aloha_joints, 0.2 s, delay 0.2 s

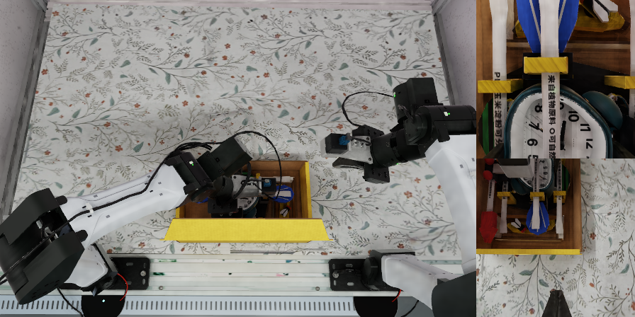R joints 2 77 66 -77 -35 -87, 213 -198 171, 1 57 -82, 100 -1 0, 0. L joints -54 93 56 -33 14 34, 171 4 57, 1 -40 -92, -100 0 -1, 72. Camera -6 11 867, 31 -1 -95, 1 -100 1
[-0.937, 1.629, 0.970, -0.579, 0.244, 0.587, 0.79, 0.033, 1.345, 1.144, -1.347, -0.619, -1.513, 0.00]

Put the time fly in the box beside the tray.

[-0.933, 1.650, 0.982, -0.578, 0.246, 0.591, 0.67, 0.033, 1.345, 1.144, -1.347, -0.619, -1.513, 0.00]
